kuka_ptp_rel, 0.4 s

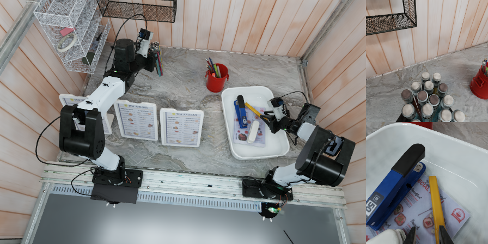R joints -24 83 31 -6 -49 -51, 314 -303 73, 63 55 -55, 67 -75 1, 25. L joints -7 85 61 5 18 5, 459 196 259, 85 -41 -33, -43 -90 1, 31. Camera -188 38 921, 46 2 -89, 8 -100 2

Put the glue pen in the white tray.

R: PTP_REL {A1 8.40, A2 -3.03, A3 10.74, A4 -13.00, A5 8.06, A6 15.12}
R: GRIP(24.3)
L: GRIP(0.0)
